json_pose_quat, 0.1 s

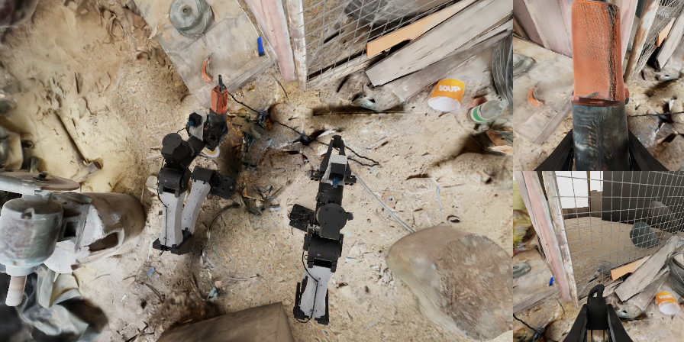R 252 -172 436, 97 22 -11, 22 -98 2, 21. L 226 212 255, 89 -19 -43, -18 -98 6, 52. Camera 158 -122 1091, -5 17 -98, 34 -92 -18
{"right": {"position": [0.252, -0.172, 0.436], "rotation": [0.068, -0.738, -0.087, -0.665], "gripper": 0.021}, "left": {"position": [0.226, 0.212, 0.255], "rotation": [0.072, 0.842, -0.062, 0.531], "gripper": 0.052}}

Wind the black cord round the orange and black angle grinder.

{"right": {"position": [0.257, -0.106, 0.443], "rotation": [0.145, -0.722, -0.159, -0.657], "gripper": 0.000}, "left": {"position": [0.229, 0.220, 0.256], "rotation": [0.013, 0.833, -0.008, 0.552], "gripper": 0.011}}
